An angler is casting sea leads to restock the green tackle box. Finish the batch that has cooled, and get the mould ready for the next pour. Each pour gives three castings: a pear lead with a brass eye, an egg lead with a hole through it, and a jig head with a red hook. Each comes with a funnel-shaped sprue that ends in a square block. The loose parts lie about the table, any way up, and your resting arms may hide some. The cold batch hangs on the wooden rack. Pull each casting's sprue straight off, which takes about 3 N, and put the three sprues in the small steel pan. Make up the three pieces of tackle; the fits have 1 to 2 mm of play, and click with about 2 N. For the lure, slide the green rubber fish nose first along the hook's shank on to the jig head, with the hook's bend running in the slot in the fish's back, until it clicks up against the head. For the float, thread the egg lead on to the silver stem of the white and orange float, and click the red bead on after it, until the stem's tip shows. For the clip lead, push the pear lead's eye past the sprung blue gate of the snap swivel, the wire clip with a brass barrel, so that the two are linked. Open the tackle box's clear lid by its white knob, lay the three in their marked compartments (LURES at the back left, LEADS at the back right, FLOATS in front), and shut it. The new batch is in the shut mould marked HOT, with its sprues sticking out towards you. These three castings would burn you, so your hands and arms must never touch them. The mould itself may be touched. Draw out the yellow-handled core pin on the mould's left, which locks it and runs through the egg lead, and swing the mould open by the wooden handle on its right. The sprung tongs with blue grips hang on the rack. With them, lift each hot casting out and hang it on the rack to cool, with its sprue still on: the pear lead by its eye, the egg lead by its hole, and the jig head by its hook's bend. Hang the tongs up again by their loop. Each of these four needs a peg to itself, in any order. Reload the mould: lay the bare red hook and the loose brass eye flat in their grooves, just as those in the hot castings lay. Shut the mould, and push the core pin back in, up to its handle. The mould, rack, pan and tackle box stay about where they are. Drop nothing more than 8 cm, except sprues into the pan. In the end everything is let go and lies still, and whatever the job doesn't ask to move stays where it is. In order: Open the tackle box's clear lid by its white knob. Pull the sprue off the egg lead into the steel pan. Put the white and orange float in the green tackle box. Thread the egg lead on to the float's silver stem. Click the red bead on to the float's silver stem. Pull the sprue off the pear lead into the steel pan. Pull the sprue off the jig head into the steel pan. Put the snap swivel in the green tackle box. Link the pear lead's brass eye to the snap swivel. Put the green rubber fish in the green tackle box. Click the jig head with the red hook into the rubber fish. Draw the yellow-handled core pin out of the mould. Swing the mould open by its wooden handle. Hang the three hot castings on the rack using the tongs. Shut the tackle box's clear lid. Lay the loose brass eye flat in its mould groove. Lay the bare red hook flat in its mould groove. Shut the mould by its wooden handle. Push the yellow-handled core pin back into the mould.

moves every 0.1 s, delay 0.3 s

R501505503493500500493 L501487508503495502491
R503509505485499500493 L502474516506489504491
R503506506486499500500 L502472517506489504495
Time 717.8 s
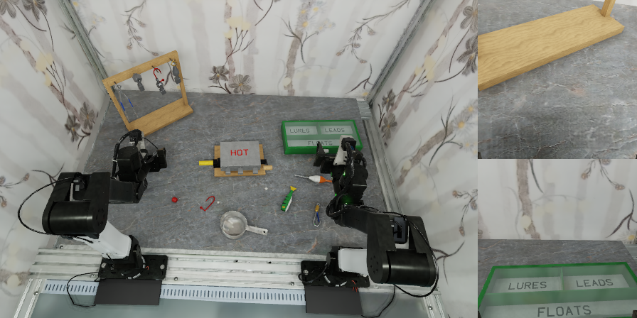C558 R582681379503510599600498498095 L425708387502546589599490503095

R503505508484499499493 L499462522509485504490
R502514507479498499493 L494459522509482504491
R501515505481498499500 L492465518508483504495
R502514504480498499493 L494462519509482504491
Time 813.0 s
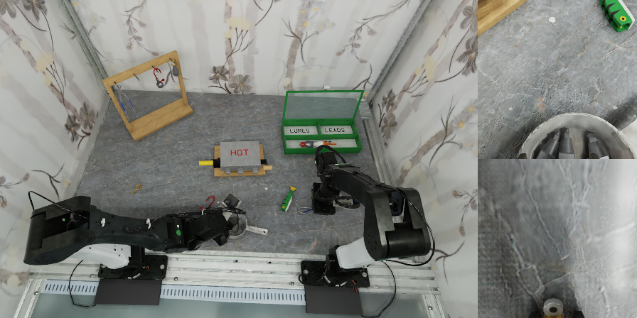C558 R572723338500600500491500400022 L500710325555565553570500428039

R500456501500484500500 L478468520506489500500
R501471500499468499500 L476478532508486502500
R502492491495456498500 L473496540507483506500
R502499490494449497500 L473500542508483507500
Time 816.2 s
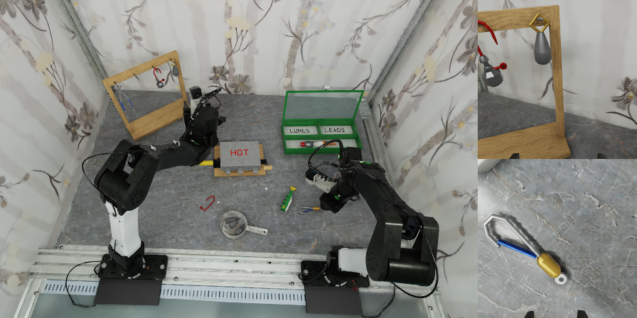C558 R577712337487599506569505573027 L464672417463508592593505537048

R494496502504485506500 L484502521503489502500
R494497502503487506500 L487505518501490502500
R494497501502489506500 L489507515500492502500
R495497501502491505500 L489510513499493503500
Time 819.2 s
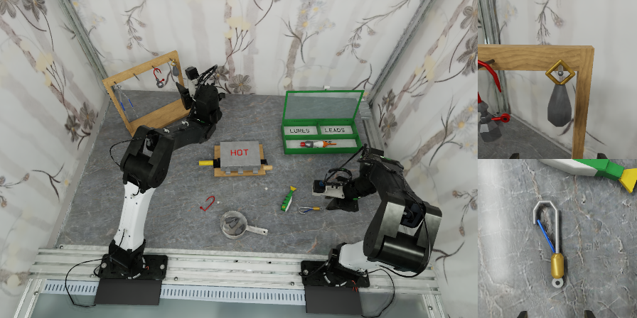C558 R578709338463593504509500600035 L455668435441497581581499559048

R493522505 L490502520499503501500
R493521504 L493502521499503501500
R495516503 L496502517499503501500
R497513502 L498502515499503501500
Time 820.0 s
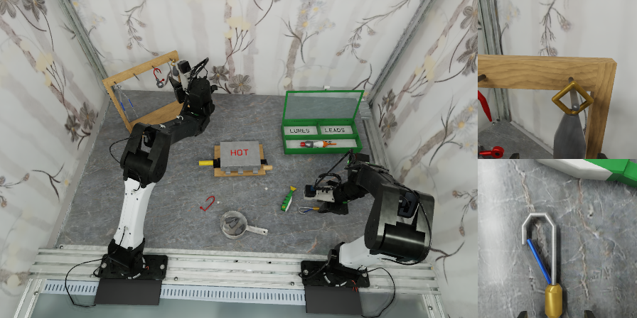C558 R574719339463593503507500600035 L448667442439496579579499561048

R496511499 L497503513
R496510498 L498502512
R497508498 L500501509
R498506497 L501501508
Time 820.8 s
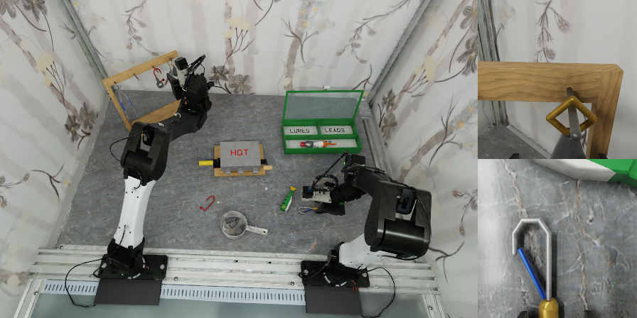C558 R573722340463593503507499600035 L445667446440496580580499560048

R499503499 L501501505
R500502499 L501501503
R500502499
R500502498
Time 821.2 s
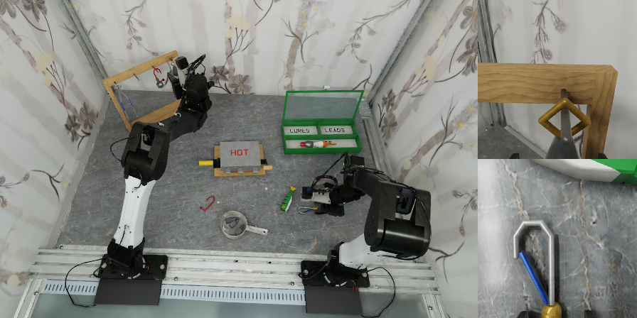C558 R572723339463593503508500600035 L446667447441496581581499559048

R500502498
R500502498
R500502498
R500502498
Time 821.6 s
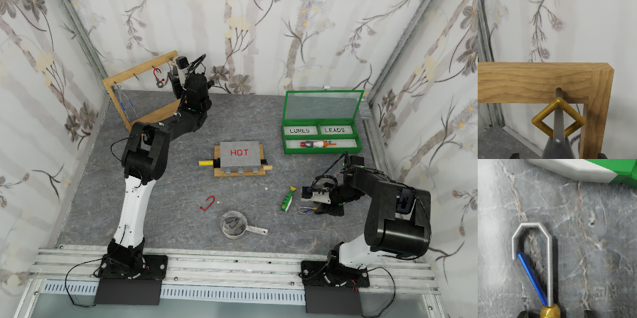C558 R572723339463593504509499600035 L446668447442497581581500558048

R500502498
R500502498
R501502498500499500465 L500500500500500500460
R500502498500499500465 L500500500500500500460
R502502498500499499485 L500500500500500500472
R502502496499499499490 L500500500500499500479
R502502496499499499490 L500500500500499500479
R502502496499499499490 L500500499500500500479
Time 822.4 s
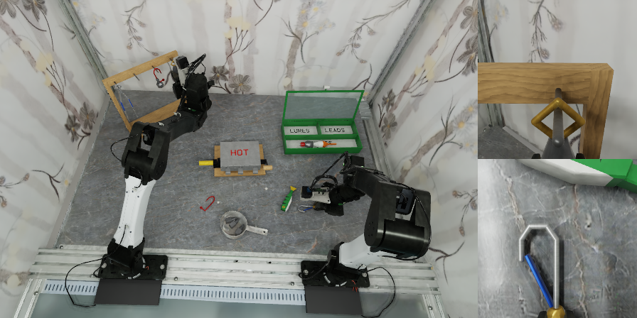C558 R572723340462592505509498600011 L446668447442497581581500558022

R502502496
R502502496
R502502496
R502502496
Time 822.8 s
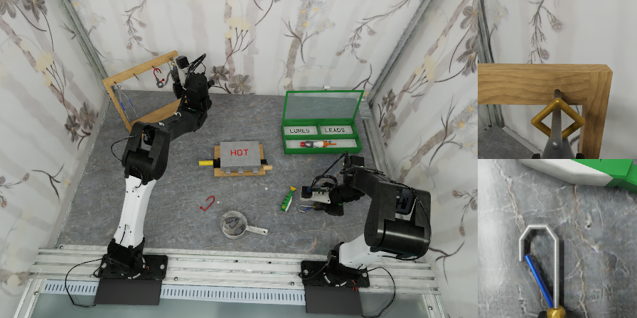C558 R572723340462592505509498600011 L446668448441497581581500559023

R502502496
R502502496
R502502496
R502502496
R502502496
R502502496
R502502496
R502502496
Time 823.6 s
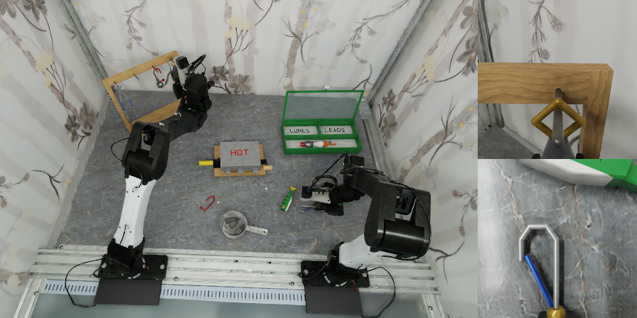C558 R572723340462592505509498600011 L446668448442496581581499558023

R502502496
R501488496 L505497494
R501474496 L510495489
R498461499500498499490 L517493480
R495452506503498500490 L521491472
R491451510505497501490 L526492467500500499490
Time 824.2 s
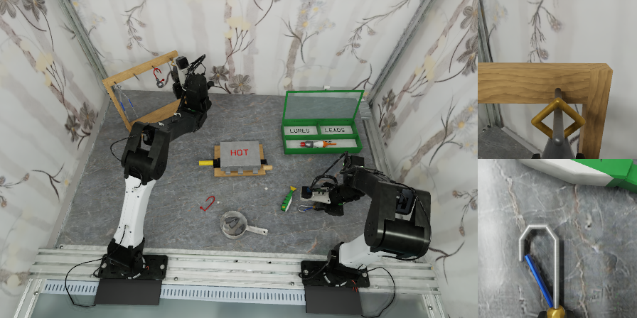C558 R572723339462592504509499600011 L446668447442496582582500558023

R489454508505498502490 L528492466501501499490
R486455508505498503490 L529488469503509498490
R485453510506498504490 L528480470505515496490
R484452512507498505490 L529475472507521495490
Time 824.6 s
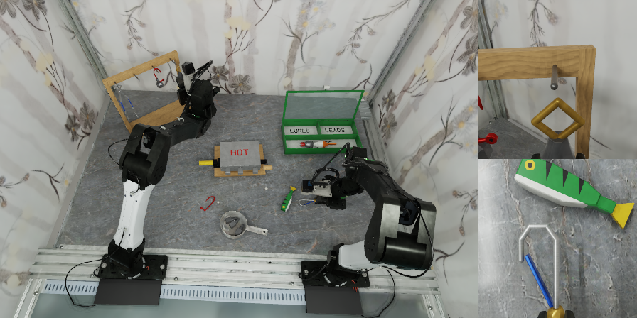C558 R570711342463592507505495600011 L453670439444500583583506556023

R484452512507498505490 L533473475508525494490
R483452511507498505490 L537475476508527493490
R482452512508498505490 L542478476507529493490
R481452512509498505490 L545479476507530493490
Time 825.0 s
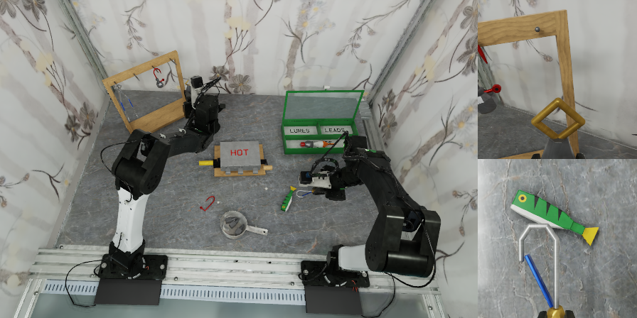C558 R566701345461591511502489599011 L460673428456505589589512544023

R481452513509498506490 L545478476507530492490
R481452514510498506490 L544477476507530492490
R480452515510497506490 L544477475506530492490
R479454516511497506490 L544476474506530492490
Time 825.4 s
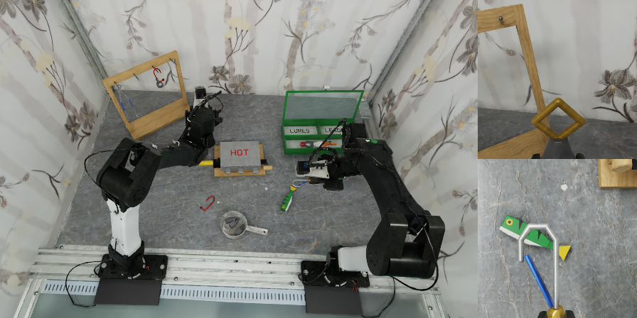C558 R561690350458589516499482598011 L469675418480509598597513518023

R478455517511497506490 L545476473506530492490
R478458518511497507490 L545476473505530492490
R478458520511497507490 L545477472505530493490
R477459522512496507490 L545477471505530493490
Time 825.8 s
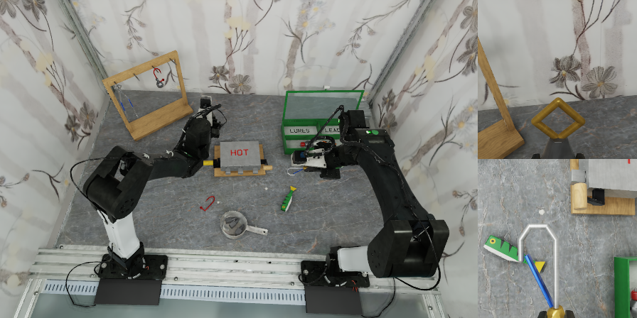C558 R555678355454586522496473596011 L479677409508513599599512491023

R476459524514496507490 L545479470504530493490
R474459526515496508490 L545480469504531494490
R473460527516496508490 L544480468504531494490
R472461529517496508490 L544481467503531495490
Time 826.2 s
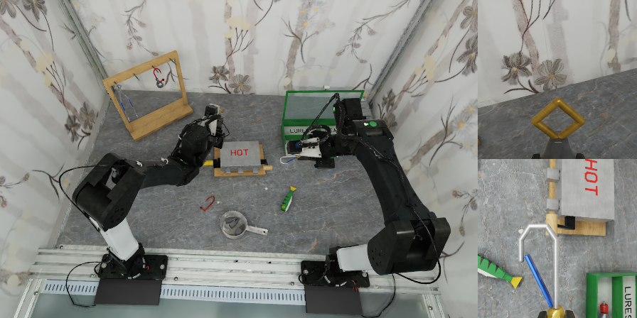C558 R548670360450582527493465593011 L489678400534517593593508464023

R472462530518495508490 L544481466503531495490
R472465531518495509490 L544482465503531496490
R472467533519495509490 L542483464503531496490
R472471533520495509490 L541484463503531496490
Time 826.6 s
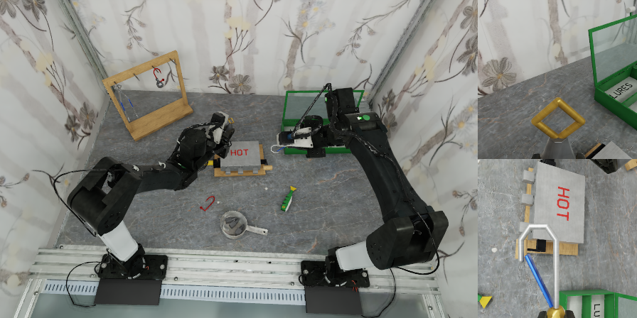C558 R540663366444577532490455589011 L499679390558519579580504440023

R471472533521495509490 L541483463503531496490
R479474526517497508490 L531481473504523496490
R482479522515497507490 L530481476504522496490
R486483519513498506490 L529480480505520495490
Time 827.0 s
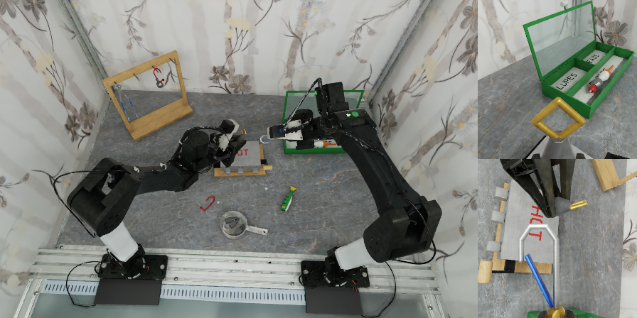C558 R532661373439570538487445582011 L509681380578522559560500420023

R486486517512497506490 L529479482505520495490
R489486514510498505490 L524481487505515495490
R490487512510498505490 L518484493505510496490
R491488509510498505490 L513485498505506496490
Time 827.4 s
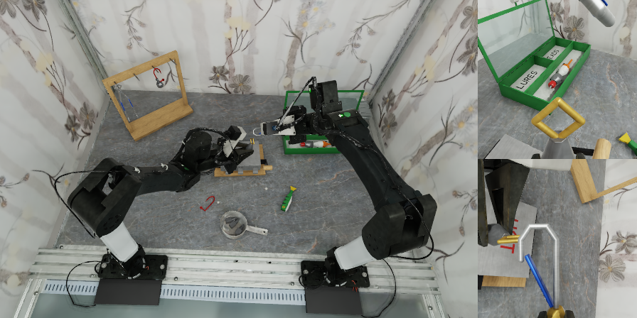C558 R527659378435563542487436576011 L515681372588523542544498410023

R493491505509499505490 L511484501505505496490
R496490502508499504490 L510484503505504496490
R498486501508500504490 L510483504506503495490
R499481500509500504490 L510483504506503495490
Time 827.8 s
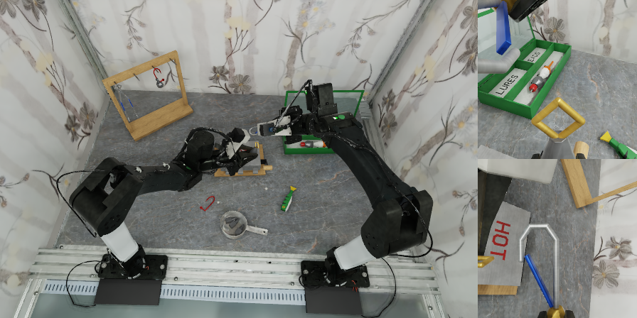C558 R525661380433561543487433573011 L518681368591523534536497407023

R500479498509500504490 L508484503506502496490
R500478497509500504490 L505486502505501496490
R500477499509500504490 L503490501503501497490
R500477501509500504490 L502495500
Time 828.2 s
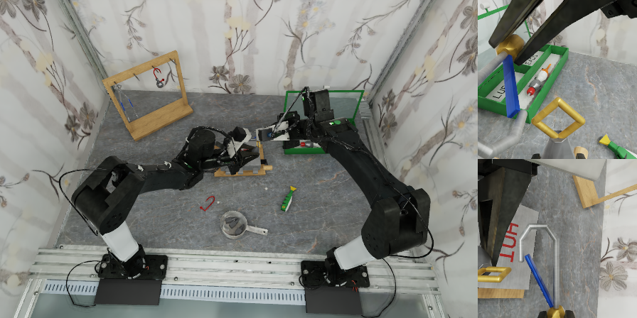C558 R524666379433561543487434574011 L520680369592521533534497406023

R500476503509500503490
R499476504508500503490
R499475504508500503490 L500502500
R500475504508500503490 L499502501
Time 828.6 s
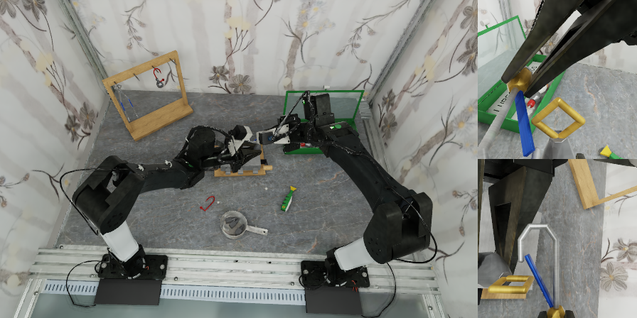C558 R525666377433560543487433573011 L521676369593517532533500406023

R500477504508500503490
R500480503506500503490
R499486504504500502490
R500493503
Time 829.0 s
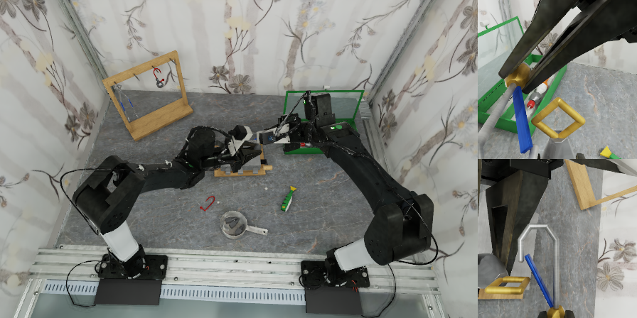C558 R525664377432559544487431571011 L521677369593517532533500405023

R500498502
R501502501
R501503500
R501502500
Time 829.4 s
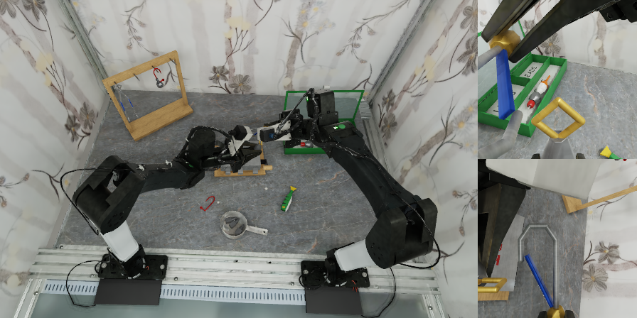C558 R524660378431555547488427568011 L521677369593517532533500405023

R500503500
R500503500
R500502500
R500502500
R500502500
R500502500
R501505498
R502508496498500499490
R502510494
R503512492497500499490
R503514490497500499490
R504512490497500499490
R503508491
R503505493
R502504494
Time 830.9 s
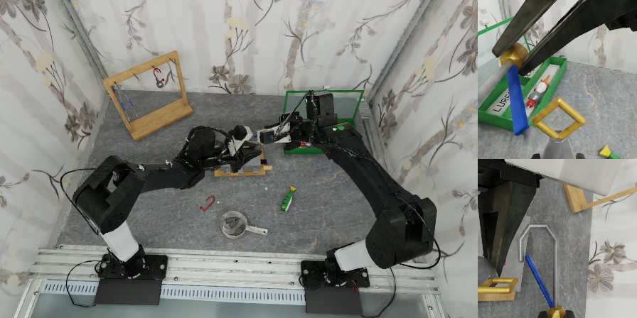C558 R524662377431556546488429569011 L521677369593517532533500406023

R502504494
R502504495
R502504495
R501503496
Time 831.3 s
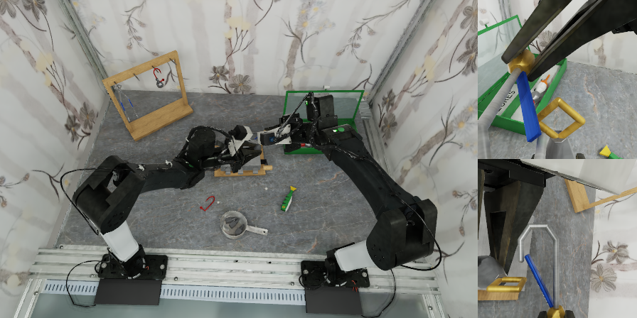C558 R525663376431557546488429570011 L521677369593517532533500406023

R501502497
hold
hold
hold
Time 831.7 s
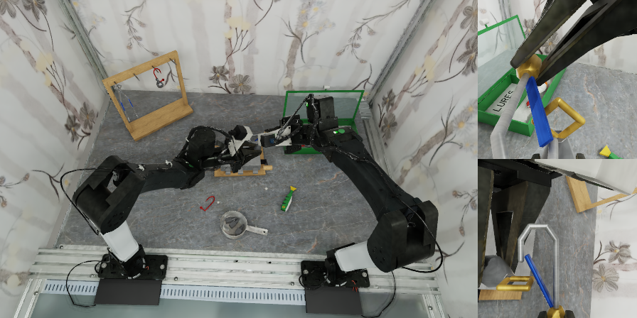C558 R525664375431557545488430570011 L521677369593517532533500406023

hold
R503501501500501500490
R506502503500502500490
R510503504
R512502506
R512503505
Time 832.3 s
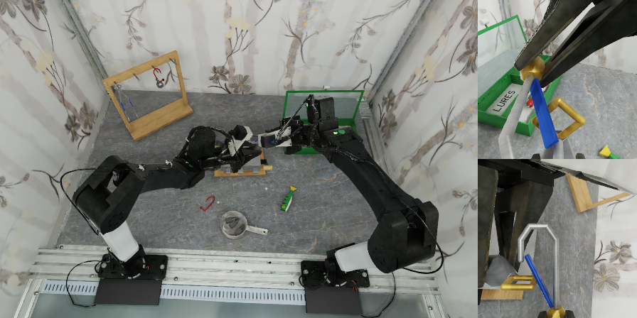C558 R525664375432557545488430570011 L521677369593517532533500405023

R508503503 L500498501
R507504503
R509505505501499498490
R511505505
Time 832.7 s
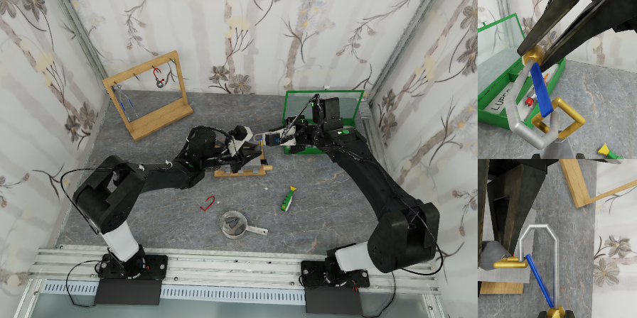C558 R528664376431556546490430571011 L521677369593518532532499405023

R511506506
R508506505
R504506503
R502506503
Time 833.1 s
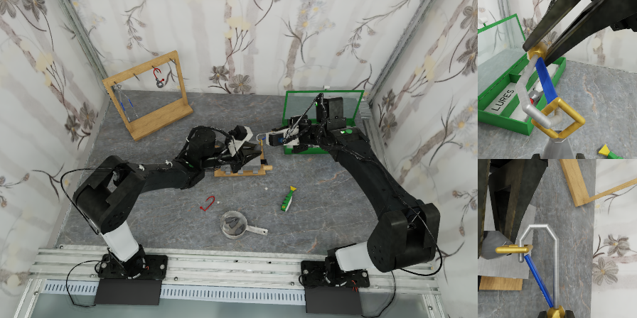C558 R531664377431556546490430570011 L521677369593517532532499405023

R502506503
R502506503
R502506503
R501506503
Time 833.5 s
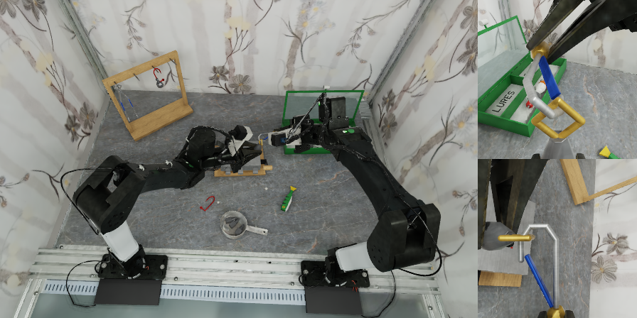C558 R532664377431556546490429570011 L521677369593517532532500405023

R501505503
R500502502
hold
hold
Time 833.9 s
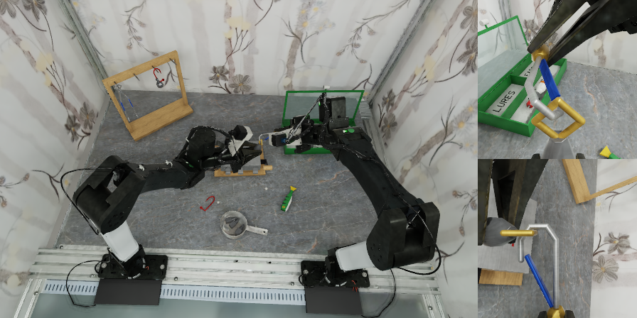C558 R532665377431556546489429570011 L521677369593517532533500406023

hold
L500499500501500500514
L500499500501500500512
L500499500501500500510
R500497501
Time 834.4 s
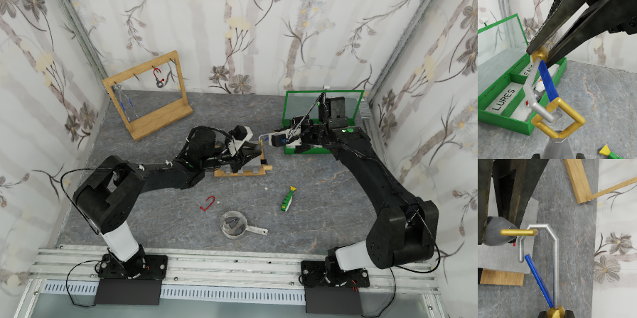C558 R532666377431557545488430570011 L521677369593518532533499406023

R500496501
R499496501
R499496501
R499497501
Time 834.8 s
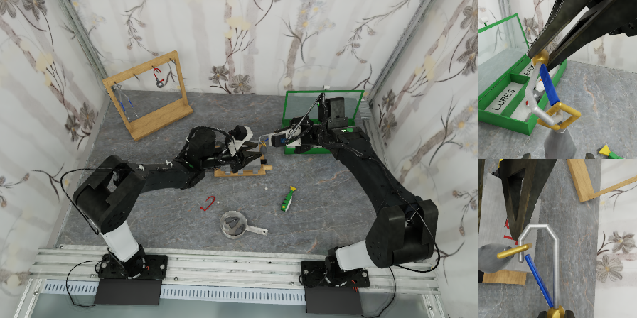C558 R532667377432558545488431571011 L521677369593518532533499406034

R500497500 L486496495
L472494491
L471495490
R512502508500502498490 L477498487499498501500
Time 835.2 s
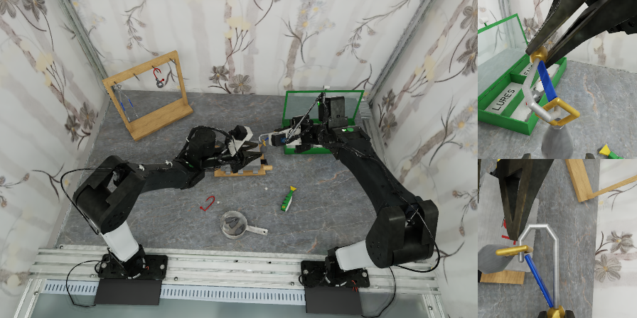C558 R532666378432557545488430571011 L521677369593518532533499406034

R525506516499505495490 L486505483496498503500
R530509519498506494490 L489512482494498505500
R534514520497507492490 L499517482492494507500
R534518518495507492490 L508523482490490509500
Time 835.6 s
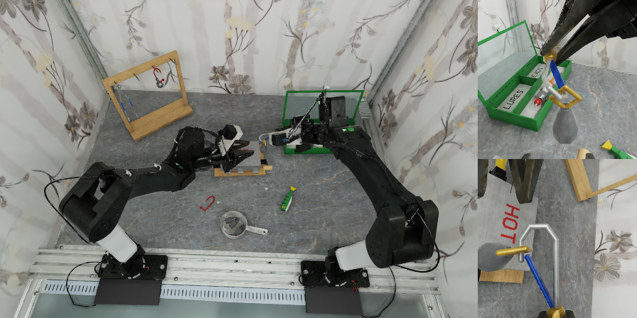C558 R534666379433557547489430570011 L514674368593516535535501406034

R532517516496506492490 L511528482488489510500
R533517516496506492490 L510532485487486511504
R534517516495506492490 L508532489486483512500
R532516516496506492490 L506528491487484511500
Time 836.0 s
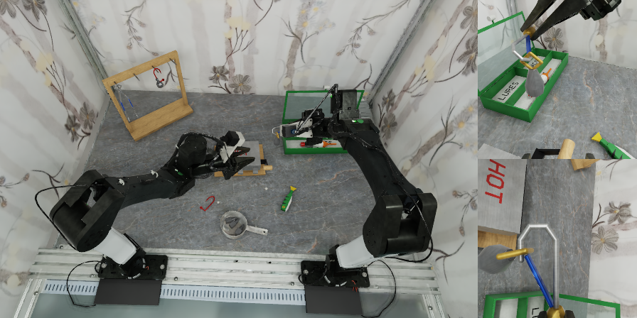C558 R545667386441562552491431572011 L516675361591521537538500407034

R534516517495506492490 L508526491487483511500
R534518516495506492490 L509525493488482511500
R532516515495506493490 L508526494488483510500
R534518515495507492490 L508532492487483512500
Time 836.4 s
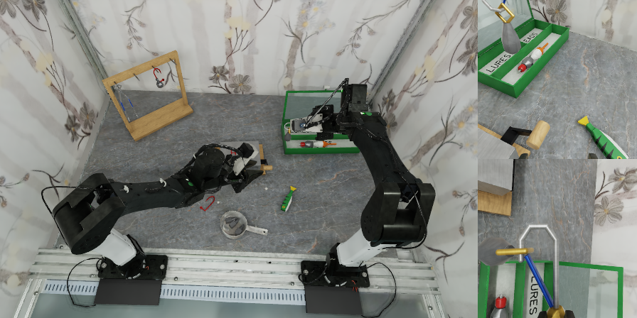C558 R556670392449567555492433574011 L521683355584534543547495412037

R535518516495507492490 L507535492486482513500
R532516515495506493490 L505532493488483512500
R534517516495506492490 L507532490488483512506
R536518516495507492490 L505534489488482513506
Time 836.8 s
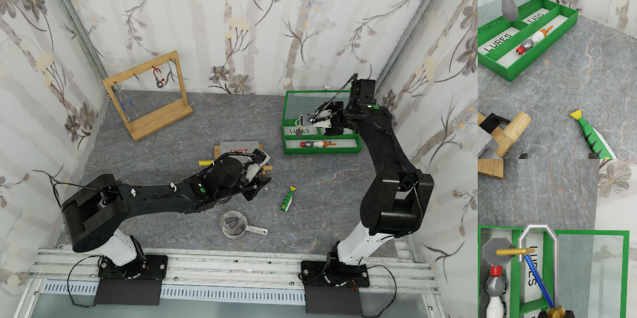C558 R567673398458571557493435576011 L527687351575544549558492419037

R533517514495506493490 L505532490488483513500
R534519515494507493490 L504533488488483513500
R535519516494507492490 L502534488488482514500
R532518515494506493490 L501532489489483514500
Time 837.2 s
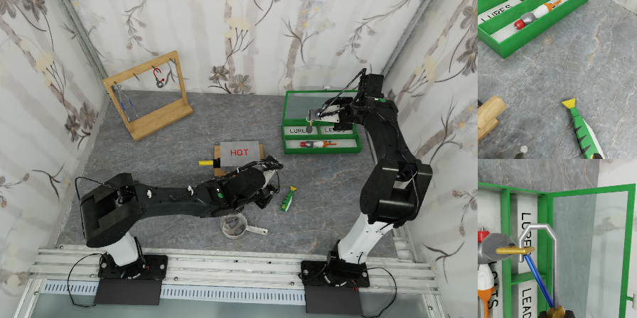C558 R578676405468575558495437578011 L533692346565555553567491427043

R535519514494507492490 L501534487489483515500
R537519514494508492490 L500535486489482515500
R533518513494507493490 L498533488490483515500
R534521514494507493490 L498536484489482517505
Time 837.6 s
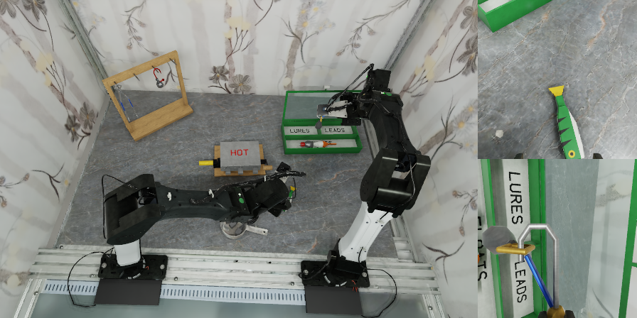C558 R588678411478578559496439579011 L539698342553565554576490436043

R536523514494507493490 L498537483488481518505
R527521509494506494490 L494532486490484516500
R519526504494504496490 L483527491493488514500
R511529499494502497490 L474520497497491512500
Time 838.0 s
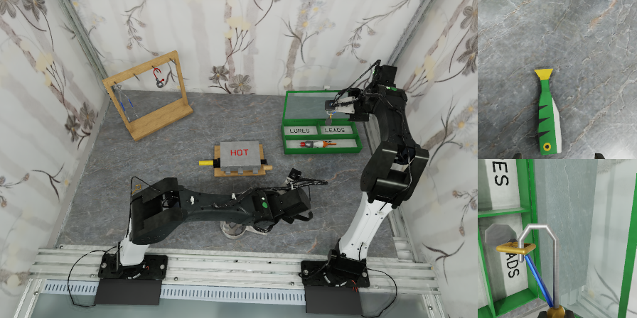C558 R599681418488580559498441581011 L546703337541574553585491447046

R506533499496501498490 L478514500499494509500
R501538499496500499490 L483511502500495508500
R498540497497500499490 L485510502500496507500
R497536498 L488509502500497506500
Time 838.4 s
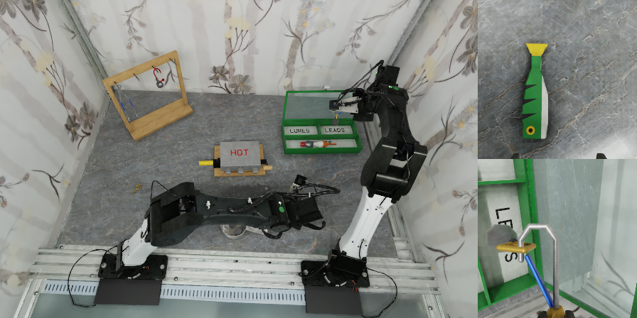C558 R606685420494582557500443582011 L547708333531581550589494455047

R497530498 L492507501501498504500
R497520500 L496505501
R496517500 L498502501
R495516500
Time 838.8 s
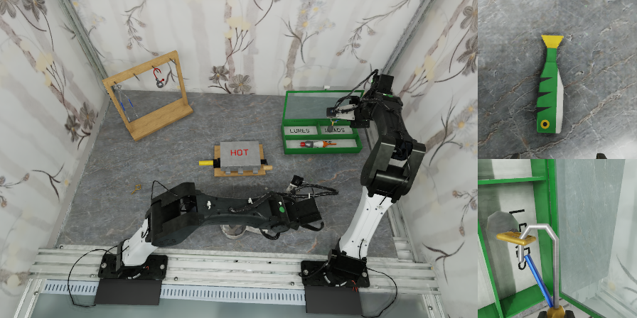C558 R606694419495583555500445583011 L544710333525582551591498458047

R494519498
R493519497
R494521496
R494519496
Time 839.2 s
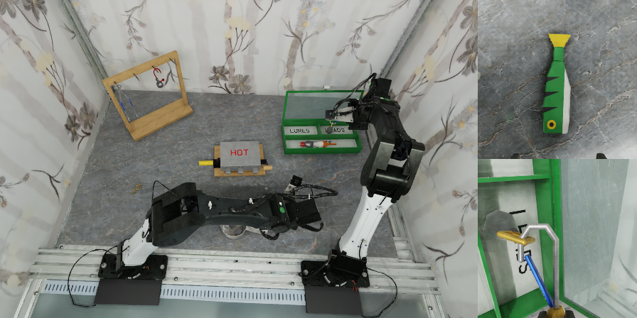C558 R606697419495583556500444583011 L543710334524582552591500459047

R495516496
R496513497
R496512497
R496512496497500501490
